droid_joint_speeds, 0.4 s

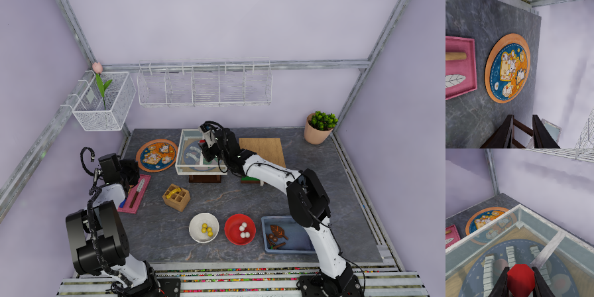R joints 41 129 106 1 -2 -2, 497 133 195, 68 63 -38, 68 -73 1, 24. L joints 21 92 51 6 18 -79, 433 415 141, 84 0 -55, 55 1 84, 22. Camera -113 52 887, 64 0 -77, -2 -100 -1

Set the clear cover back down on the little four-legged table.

[0.00, 0.00, 0.01, -0.02, 0.00, 0.00, 0.46, 0.00, 0.00, 0.00, 0.00, 0.00, 0.00, 0.76]
